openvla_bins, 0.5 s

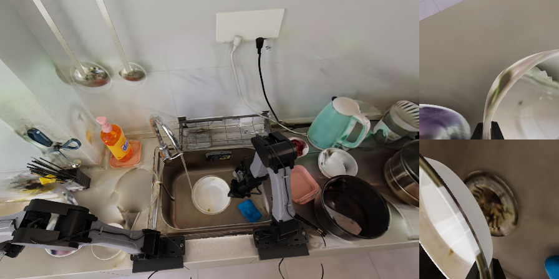R 104 272 1052, -53 53 66, 85 36 39, 11. L -668 357 742, -34 44 83, -89 -45 -12, 8. Camera 902, -3 -57 -82

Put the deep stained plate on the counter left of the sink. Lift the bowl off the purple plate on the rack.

129 128 128 128 128 128 0 134 134 136 128 136 124 0
